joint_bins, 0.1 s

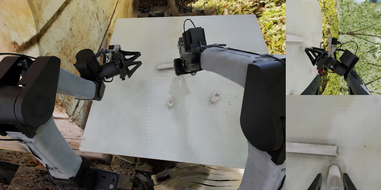R joints 19 124 88 -22 1 0, 502 -55 40, 51 17 -84, 33 -95 1, 37. L joints 5 111 43 67 60 -90, 431 122 154, 57 -82 -1, 3 1 100, 45. Camera 58 3 553, 47 16 -87, 18 -98 -8

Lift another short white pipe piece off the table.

128 127 128 128 128 128 104 128 128 128 128 128 128 123
